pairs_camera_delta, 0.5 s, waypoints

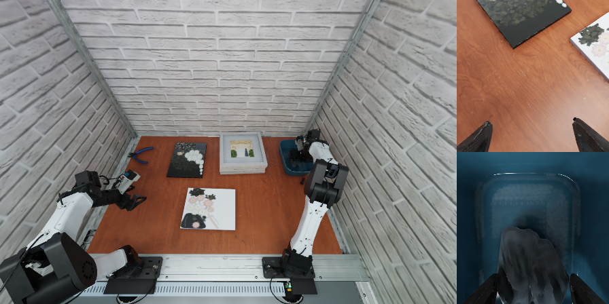R 401 43 940, 1 29 96, 100 0 -1, 74. L -407 186 718, 38 10 92, 80 46 -38, 82. Camera 802, 1 -63 -78

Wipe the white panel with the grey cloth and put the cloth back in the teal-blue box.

R: position x=-5 y=+12 z=+15 rotation rx=+0.2 ry=-1.2 rz=-0.2 grip=-6 | L: grip=+1
